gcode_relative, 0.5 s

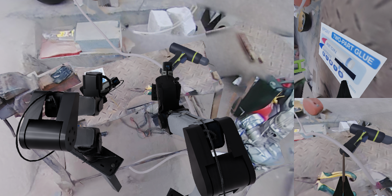R 350 100 107, 79 44 -43, 49 -87 1, 3. L 215 370 14, 46 59 -66, -20 -66 -73, 0. Camera -104 -88 771, 45 27 -85, 51 -86 0

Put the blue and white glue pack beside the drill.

T1 G91 G1 X0.0 Y0.0 Z0.0 A0.0 B0.0 C0.0 S0.0
T2 G91 G1 X2.5 Y-1.0 Z12.9 A0.2 B0.1 C0.2 S0.0
